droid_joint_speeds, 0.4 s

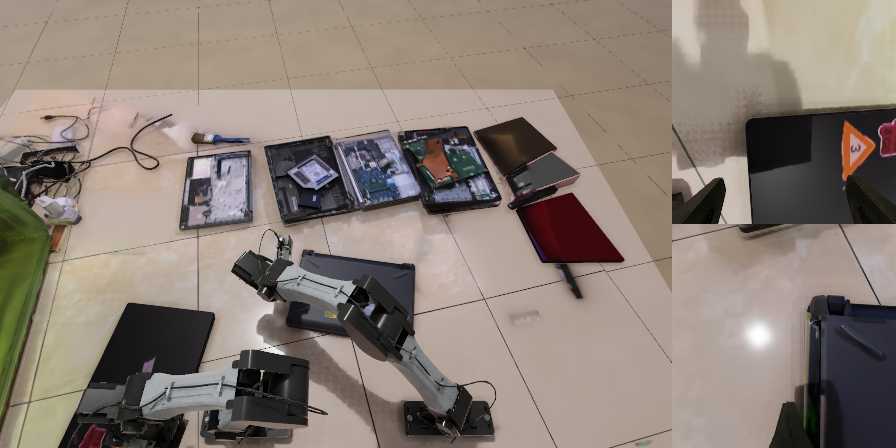R joints 58 135 107 -44 34 57, 354 157 56, 61 -8 -79, -9 -100 3, 0. L joints 90 56 31 -49 -17 -81, -49 415 77, -29 27 -92, 15 96 24, 86. Camera -99 30 948, 57 -1 -82, -1 -100 0

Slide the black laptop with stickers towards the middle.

[0.01, 0.04, 0.05, -0.01, 0.00, -0.01, 1.00, 0.06, -0.03, -0.05, 0.04, 0.01, 0.02, 0.07]
